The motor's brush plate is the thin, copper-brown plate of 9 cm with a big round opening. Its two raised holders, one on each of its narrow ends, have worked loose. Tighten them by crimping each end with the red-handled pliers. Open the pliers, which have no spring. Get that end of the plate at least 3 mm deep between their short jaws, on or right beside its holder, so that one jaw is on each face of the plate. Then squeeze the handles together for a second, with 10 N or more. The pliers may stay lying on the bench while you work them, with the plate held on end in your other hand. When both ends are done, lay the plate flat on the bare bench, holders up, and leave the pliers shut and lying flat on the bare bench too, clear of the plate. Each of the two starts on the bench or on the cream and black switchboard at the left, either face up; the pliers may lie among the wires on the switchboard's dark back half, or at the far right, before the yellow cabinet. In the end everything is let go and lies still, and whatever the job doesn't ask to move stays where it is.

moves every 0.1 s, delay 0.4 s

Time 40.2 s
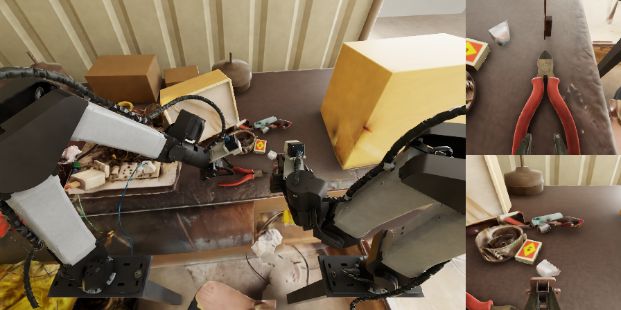C551 R536620343490522597599499511008 L502635341576565508510500401020

L499519496
L498518495
L498516494
L497515494
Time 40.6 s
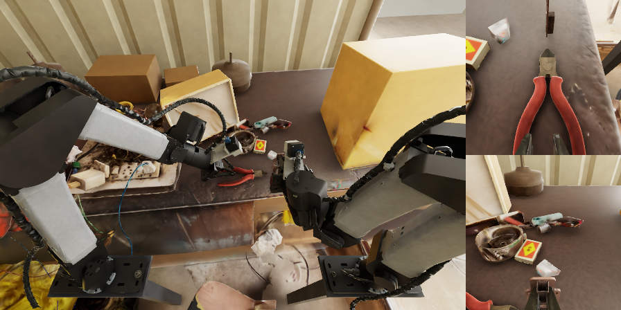C551 R536620343490522597599499511008 L503636342576564508510500401020

L497515493497500502500
L497514494497500502500
L497511495498500502532
L498506498499500501532
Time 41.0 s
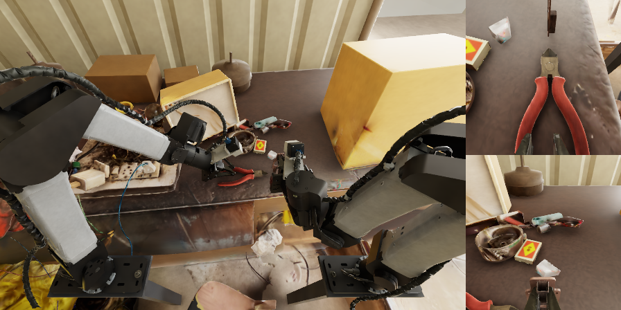C551 R536620343490522597599499511008 L503637342576564508510501401020

L499502499500499501518
L499502499
hold
hold
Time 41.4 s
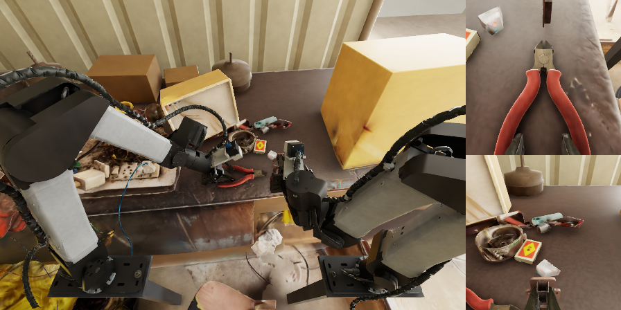C551 R536620343490522597599499511008 L503640341576565507510499400042

hold
hold
L499500499499500500488
L499500499499500500488
